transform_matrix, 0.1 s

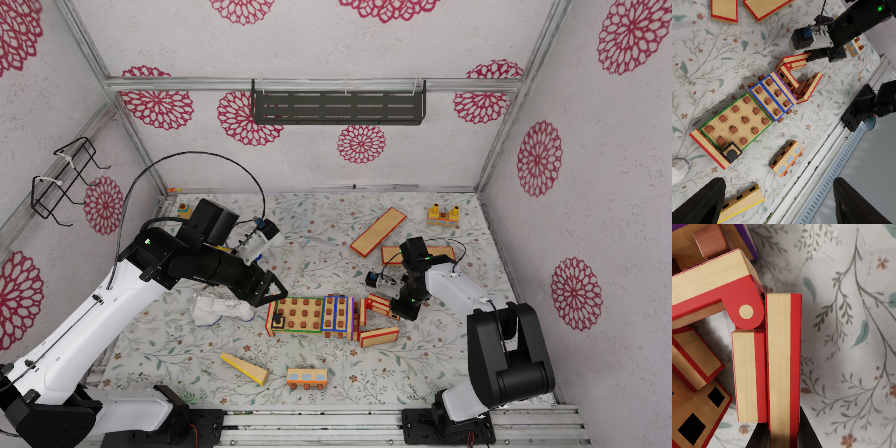R 265 -215 53, 10 23 -97, 91 -41 0, 15. L 211 74 281, 15 -60 -79, -67 -64 36, 77. Camera -130 -65 890, 63 1 -77, 0 -100 -1
right matrix: 0.392 0.914 0.103 0.265 0.884 -0.406 0.232 -0.215 0.254 0.000 -0.967 0.053; gripper: 0.015
left matrix: 0.723 -0.673 0.153 0.211 -0.473 -0.645 -0.600 0.074 0.503 0.362 -0.785 0.281; gripper: 0.077

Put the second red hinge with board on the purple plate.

right matrix: 0.387 0.915 0.115 0.268 0.884 -0.404 0.236 -0.213 0.262 0.010 -0.965 0.052; gripper: 0.000
left matrix: 0.723 -0.673 0.152 0.211 -0.474 -0.645 -0.600 0.074 0.502 0.362 -0.785 0.281; gripper: 0.078
